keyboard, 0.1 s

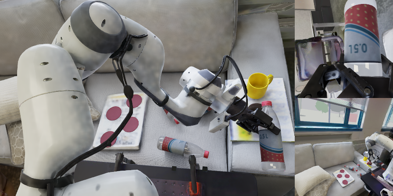R 203 810 312, 72 39 -57, -30 92 25, 66. Camera 1069, -22 82 53, 97 26 0

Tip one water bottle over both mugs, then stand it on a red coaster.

> d3 f4 w6 k4 q3 j2 x40
